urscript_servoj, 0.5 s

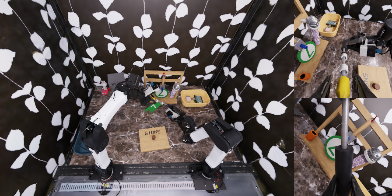R joints 28 100 23 77 8 -49, 382 -130 154, 94 34 0, 22 -61 76, 22. L joints -25 99 100 -50 37 38, 356 19 278, 19 -77 -61, -97 -23 -1, 43. Camera -131 74 873, 64 -2 -77, -1 -100 1
servoj([0.4850, 1.7424, 0.4007, 1.3469, 0.1309, -0.8624]) # right
rq_move(196) # right
servoj([-0.4423, 1.7333, 1.7520, -0.8808, 0.6472, 0.6595]) # left
rq_move(137) # left

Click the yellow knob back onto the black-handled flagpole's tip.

servoj([0.4850, 1.7517, 0.4014, 1.3468, 0.1270, -0.8574]) # right
rq_move(231) # right
servoj([-0.4428, 1.7231, 1.7456, -0.8775, 0.6404, 0.6493]) # left
rq_move(135) # left
